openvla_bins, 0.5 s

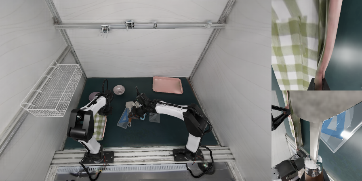R -42 199 825, -74 52 44, 67 46 59, 18. L -244 197 889, -21 61 76, 98 12 17, 9. Camera 877, 0 -64 -77

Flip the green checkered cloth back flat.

128 128 128 128 128 128 13 135 136 137 129 138 121 6
